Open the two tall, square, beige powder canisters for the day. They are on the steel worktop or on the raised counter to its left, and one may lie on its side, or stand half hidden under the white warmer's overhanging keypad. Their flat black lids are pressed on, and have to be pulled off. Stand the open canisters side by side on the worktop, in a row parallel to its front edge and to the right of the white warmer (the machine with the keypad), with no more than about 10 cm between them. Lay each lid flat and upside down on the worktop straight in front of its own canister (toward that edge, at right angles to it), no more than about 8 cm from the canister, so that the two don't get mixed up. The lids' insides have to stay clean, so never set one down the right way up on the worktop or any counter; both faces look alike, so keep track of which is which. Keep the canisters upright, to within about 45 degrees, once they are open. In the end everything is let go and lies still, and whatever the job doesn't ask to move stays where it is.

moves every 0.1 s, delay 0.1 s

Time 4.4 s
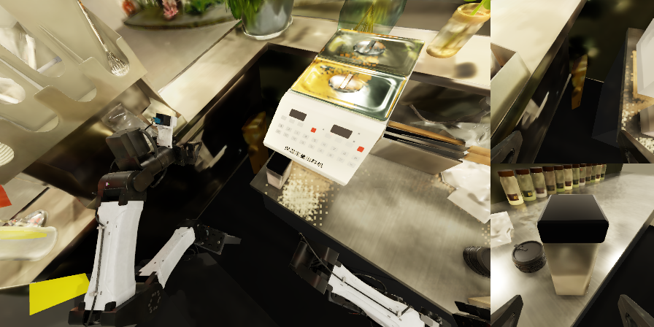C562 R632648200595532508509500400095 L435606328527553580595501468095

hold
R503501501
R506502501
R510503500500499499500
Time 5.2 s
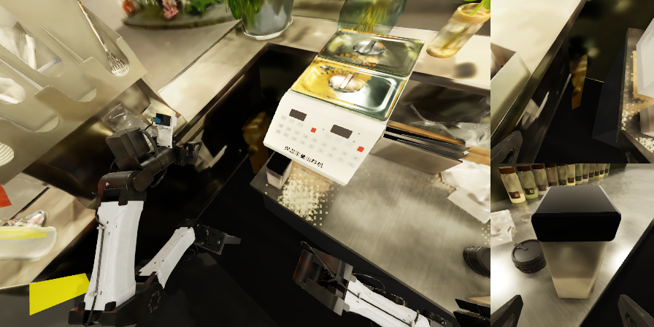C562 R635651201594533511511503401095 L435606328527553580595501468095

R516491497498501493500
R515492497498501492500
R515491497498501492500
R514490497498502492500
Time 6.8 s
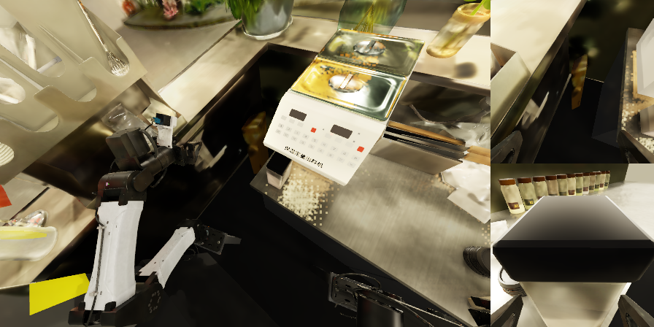C562 R648654202596524512512502401095 L435606328527553580595501468095

R509491499499501494500
R510489499498501494500
R510491499498501495500
R510490498499501496500
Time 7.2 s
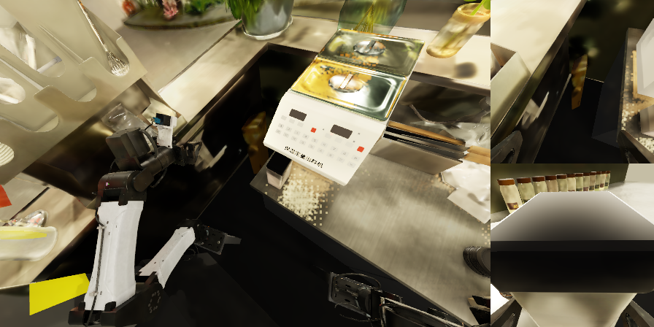C562 R650655203596524512512502401095 L435606328527553580595501468095

R510489498499501496500
R511488498499501495500
R510487498498501495500
R508487497498501495500
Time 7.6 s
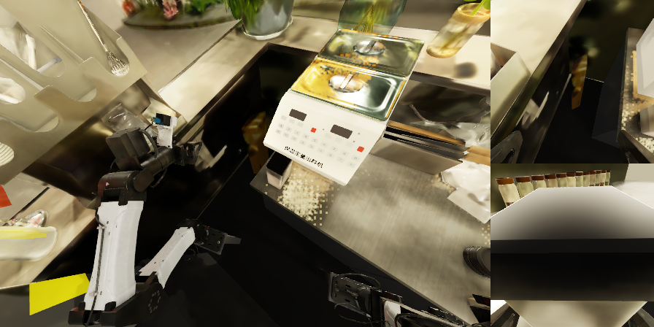C562 R651656203596524512512503401095 L435606328527553580595501468095

R507485496498501495500
R507486497498500495500
R506487497498500496500
R506488497499500496500
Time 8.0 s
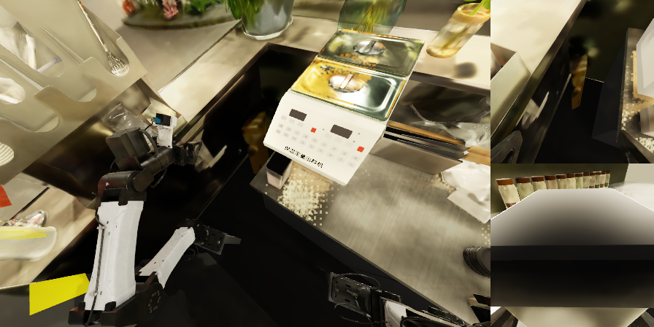C562 R652655203597523512511502401095 L435606328527553580595501468095

R505490497499500497500
R502494498
R501497500
hold
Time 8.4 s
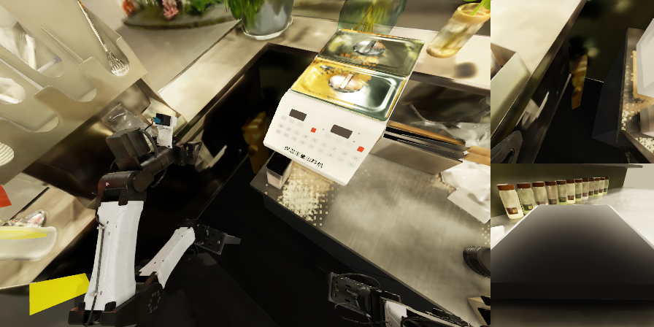C562 R653653203597520511511501401095 L435606328527553580595501468095

hold
hold
hold
R499502500
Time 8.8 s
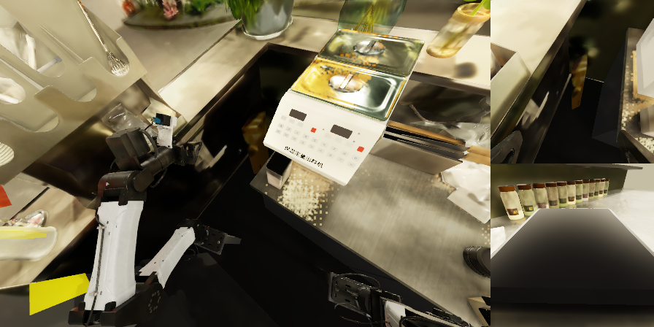C562 R653652203597519512512501401095 L435606328527553580595501468095

R499502500
R499502500
hold
hold
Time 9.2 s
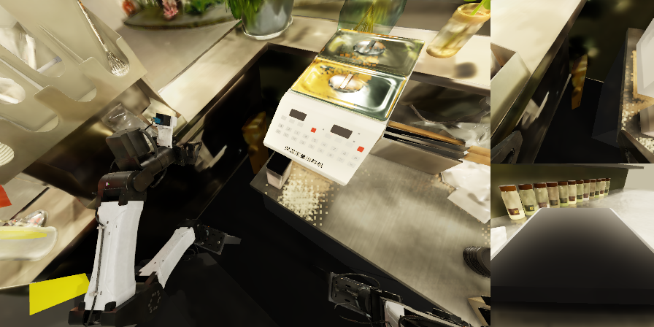C562 R653652203597520512512501401095 L435606328527553580595501468095

hold
hold
hold
R500501499500501500460
R500501499500501500460
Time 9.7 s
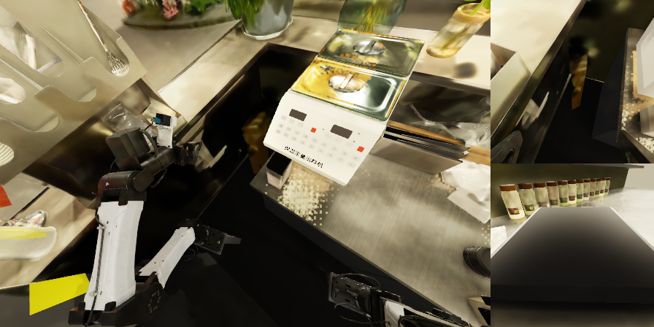C562 R653652203597520512512501401076 L435606328527553580595501468095

R500501500500501500460
R500501501500500500460
R500501500500500500460
R500501499500501500460
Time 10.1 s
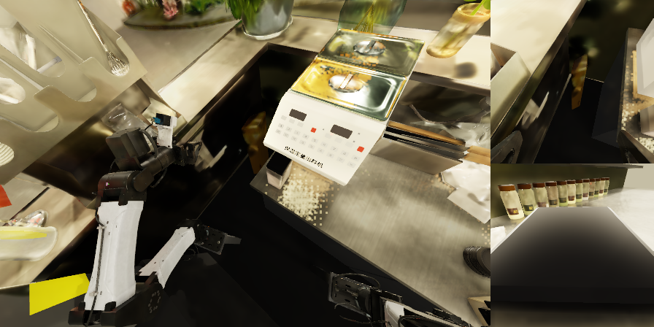C562 R653652203597520512512501401075 L435606328527553580595501468095

R500496500 L505499497500503501500
R500491500500500499490 L511498493499506502500
R500483499500500497490 L522497486499512503500
R501475499500500495490 L530494479498517505500
R502461500500500492490 L533491475499520506500
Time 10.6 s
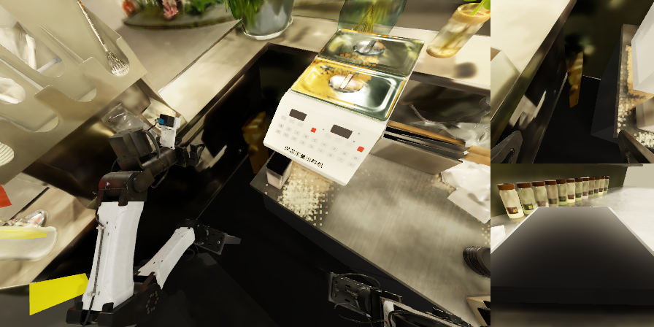C562 R652652203597521511511501401075 L439607327531555578592502462095

R504446501501499489490 L534490473499521506500
R506439501500499487490 L529493475499519505500
R504430510500494483490 L527496475498519505500
R501423521499489479490 L525496475498518505500
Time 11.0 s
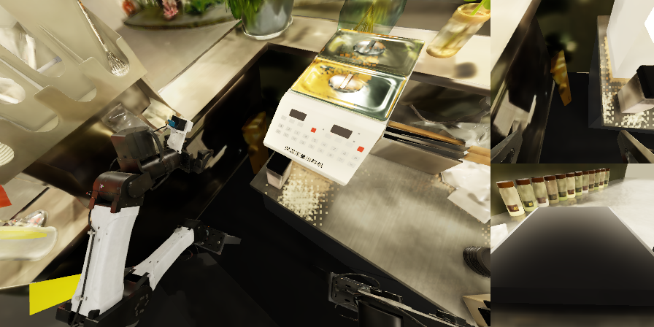C562 R650650203596526512511505401075 L450605319544558569582506443095

R501428519498490478490 L518497481498514504500
R499426525498487476490 L518496481499514503500
R496430533499483477490 L519496478498516504500
R492431542499479477490 L526495473498520504500
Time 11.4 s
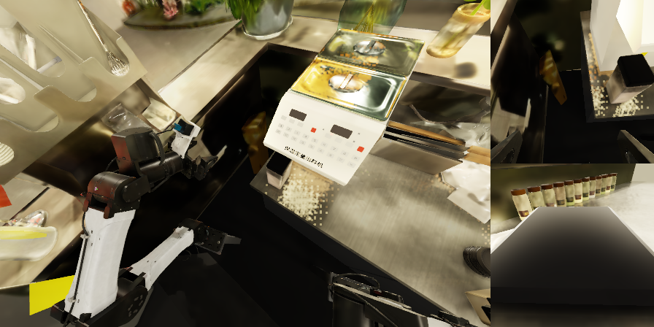C562 R648645208595523519518507402075 L455603313550560562573509432095

R494432534498483477490 L520495478499516503500
R495434531499484477490 L516498481498513503500
R492438532499483478490 L516498478498515504500
R487440540499480478490 L521495473498519504500
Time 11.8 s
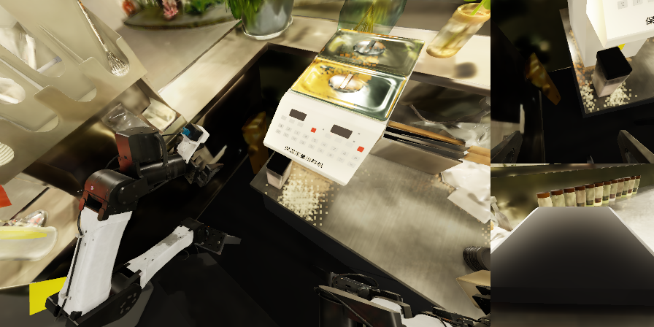C562 R645642217592521532531508405075 L460603308556562554563510423095

R485440541499479477490 L520495474499518504500
R482443543500477478490 L520496471498519504500
R479449542500477479490 L520497469497520505500
R481453537500480480490 L517497472498518504500
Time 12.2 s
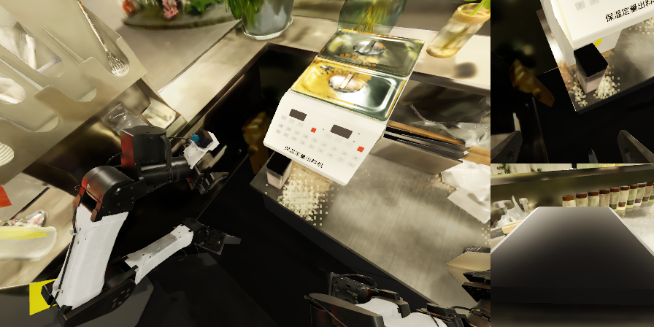C562 R640640229585517550550508414075 L468601300563566541546512412095

R477456539500478481490 L516498471498519504500
R474459539501477482490 L516499468497521505500
R476461534501480483490 L515498471497519504500
R472463535501478483490 L515497469498520504500
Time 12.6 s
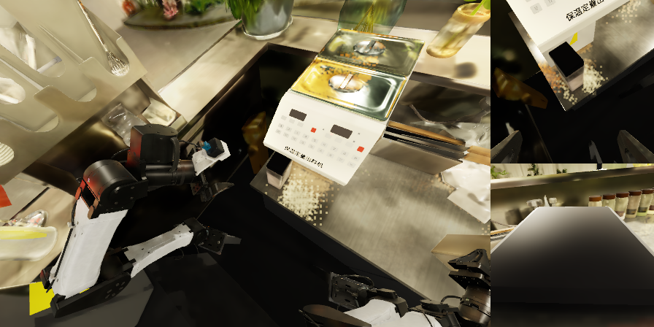C562 R634638240573516566566509425075 L473601293566570527528511405095

R470466535501477483490 L515499467497521505500
R473466530502479483490 L512497470498518504500
R469468530502478484490 L512498471497519504500
R466469531502476484490 L512500469497520505500
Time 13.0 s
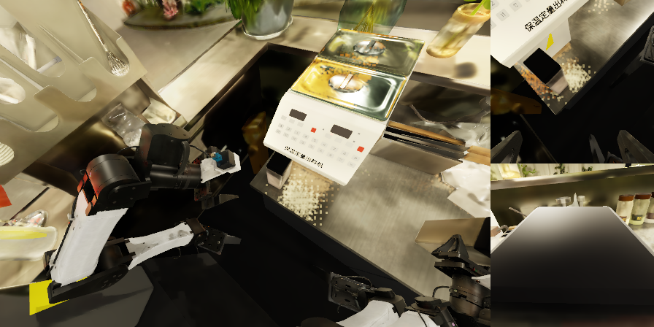C562 R628638248562516577577509437075 L478601286566573516512511401095

R470468527503479484490 L511500472497518504500
R466470527503477485490 L511501473497517504500
R463471526504476486490 L510502474497516504500
R468471522504480486490 L508500478498514503500
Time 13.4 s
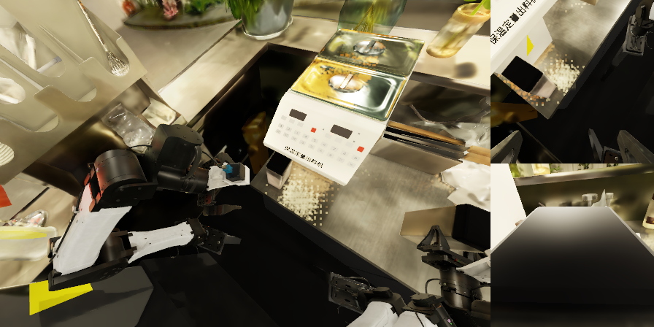C562 R618639256544517588588509454075 L482601279564577502493509401095

R463472522504477486490 L507501481498513502500
R460473521505476486490 L506502483498512502500
R465473518505479486490 L505501484498510502500
R460474517506477487490 L505500486498509501500
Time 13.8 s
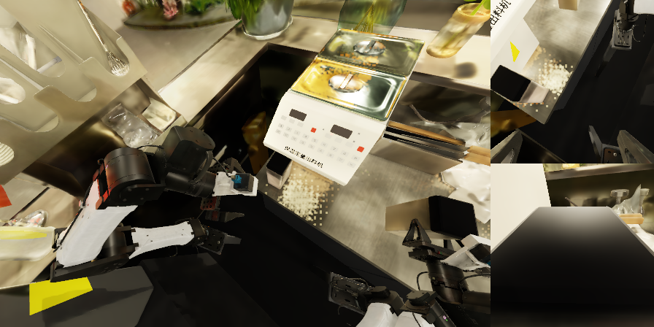C562 R609640262529517594595509469075 L485602275562578496483509402095

R456475516505476488490 L504500488498507501500
R462475513506479488490 L502499490498506501500
R458476511506476489490 L501498491498505500500
R456476509506475489490 L500498492498504500500
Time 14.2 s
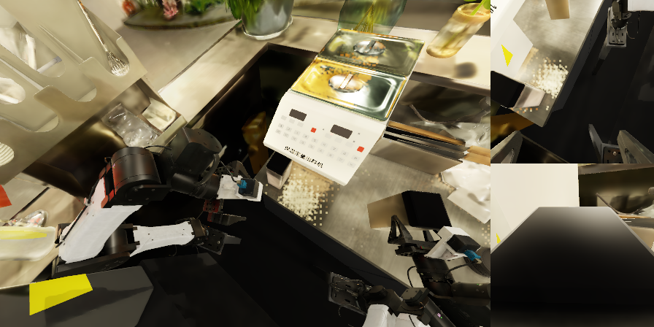C562 R598641266509518598599508489075 L486603274561579493479508403095

R462475508507478489490 L499498492498504500500
R456474506507476490490 L499498492498504500500
R454472504507475490490 L499498493498503500500
R460471502508478490490 L499498494498503500500
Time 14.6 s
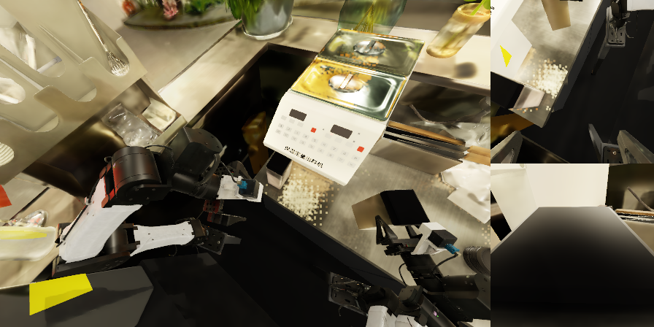C562 R588643268493521598599509505075 L486603273561579492478508403095

R456469500509476491490 L499499496
R454467498510475491490 L500500497
R459465498510477491490
R455465495511475492490
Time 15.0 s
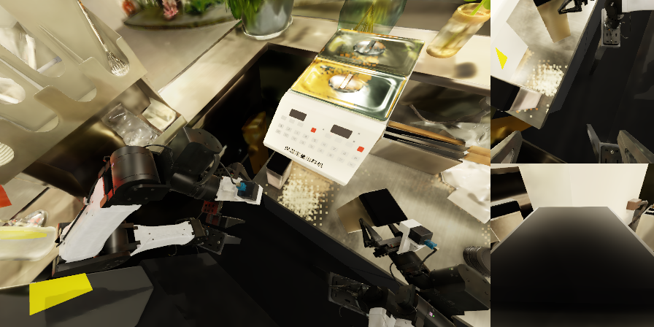C562 R574645268472524593596510526075 L486602272560579490475506403095

R454467493511474493490
R458467493511476493490
R455467492511475495490
R453466492512474495490
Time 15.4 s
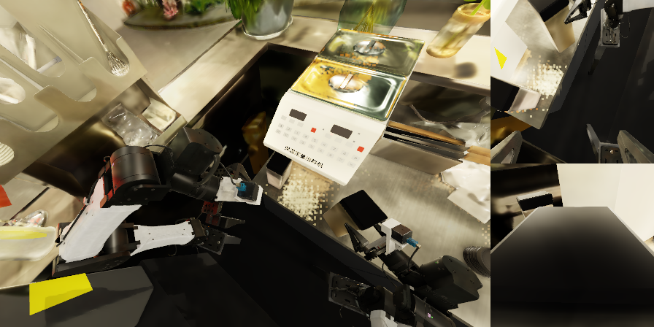C562 R564645266456526586590511543075 L486602272560579490475506403095

R458466493513477495490
R459464496514477496490
R460461500515478496490
R468460503515482496490
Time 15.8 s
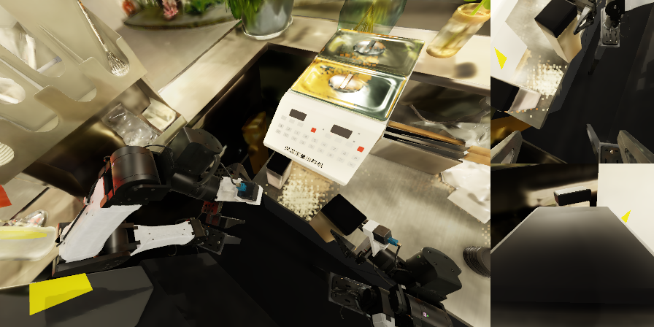C562 R550646263437527573577511563075 L486602272560579490475506403095

R465454507517482498490
R464449511519482499490
R467447513520484500490
R463445513521483502490
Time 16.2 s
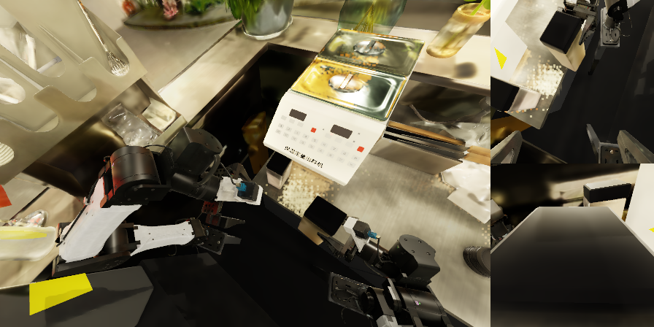C562 R540646263426530561566512574075 L486602272560579490475506403095

R461442515523484504490
R458441516524484505490
R454437515525483507490
R455436516526485508490
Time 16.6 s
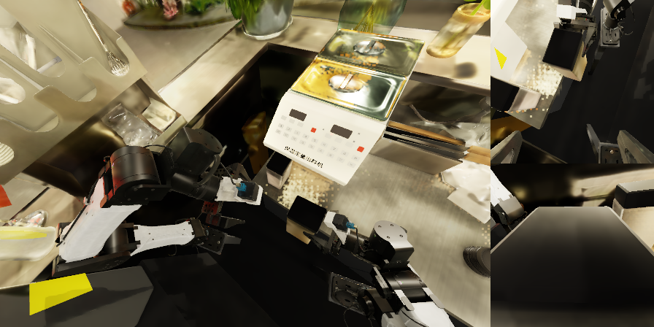C562 R528646265417531547553514584075 L486602272560579490475506403095

R467436514526489509490
R467436514525489510490
R466437513524489511490
R462439512524488511490
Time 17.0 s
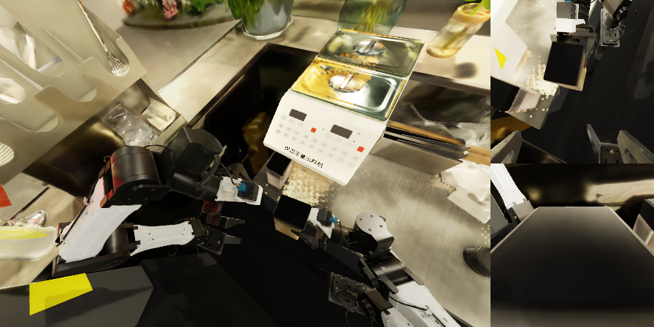C562 R518643267412528539543511590075 L486602272560579490475506403095

R463440508523488512490
R472441508522491512490
R476441508522493512490
R479442508522494512490
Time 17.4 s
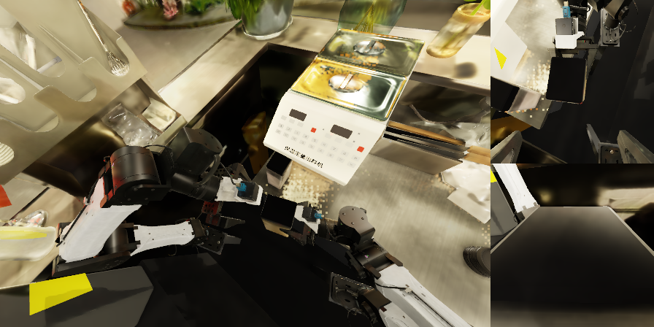C562 R509641268409526531535509593075 L486602272560579490475506403095

R480443507521494512490
R481445506520494512490
R482445506520494512490
R485445505519495512490
